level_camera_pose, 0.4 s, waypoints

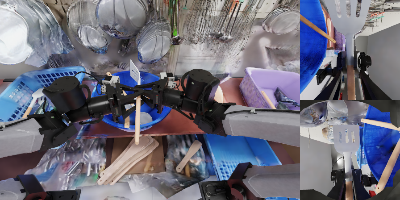R -27 308 325, -93 5 35, 3 100 -4, 14. L -22 305 291, 94 1 34, 1 -100 0, 42. Camera 558, 2 74 68, 100 -3 0
R493577331407505535503600496014 L494576323594501534501400500042

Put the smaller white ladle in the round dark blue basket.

R499578331406513533512599495047 L490580319595510529508401508000
